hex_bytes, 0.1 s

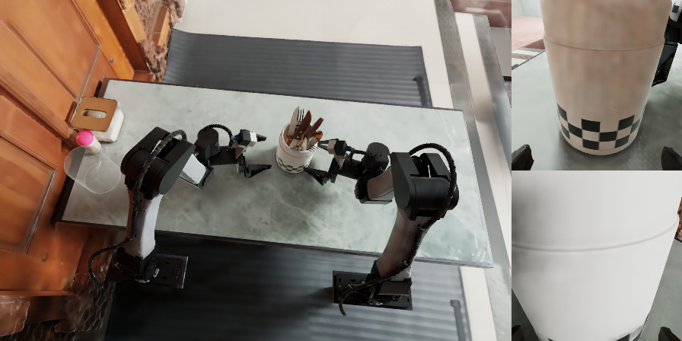R 183 845 383, -91 13 38, 39 3 92, 93. L 38 836 392, 98 12 14, 14 -2 -99, 93. Camera 897, 1 93 37, 100 -1 0

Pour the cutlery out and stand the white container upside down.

8008008007FA7F6805000800800800800800800000
